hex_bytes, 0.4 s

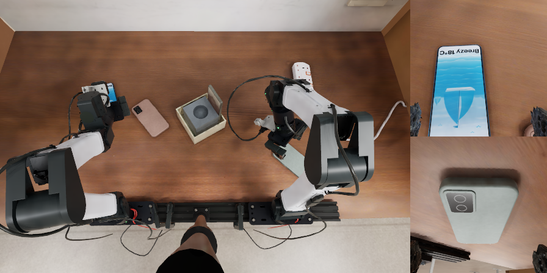R 288 740 231, 35 87 -33, 69 0 73, 90. L -329 725 385, -22 60 77, 97 2 25, 90. Camera 806, 1 94 34, 100 -1 0

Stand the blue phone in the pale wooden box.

8008008008008008000007A079782D85C8027C0000
